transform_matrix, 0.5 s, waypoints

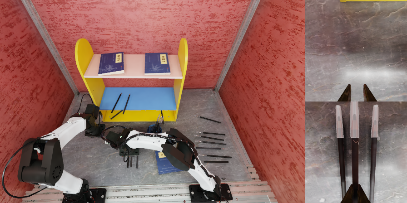R 210 90 41, 20 -1 -98, 0 -100 1, 7. L 309 281 79, 23 0 -97, -1 -100 0, 19. Camera -125 -22 855, 66 -2 -75, -3 -100 0
right matrix: 0.979 -0.003 0.205 0.210 -0.001 -1.000 -0.008 0.090 0.205 0.008 -0.979 0.041; gripper: 0.007
left matrix: 0.972 -0.007 0.234 0.309 -0.007 -1.000 0.003 0.281 0.234 -0.004 -0.972 0.079; gripper: 0.019

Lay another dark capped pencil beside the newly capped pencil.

right matrix: 0.980 -0.006 0.200 0.209 -0.002 -1.000 -0.017 0.088 0.200 0.017 -0.980 0.018; gripper: 0.000
left matrix: 0.974 -0.005 0.228 0.309 -0.005 -1.000 0.002 0.281 0.228 -0.004 -0.974 0.078
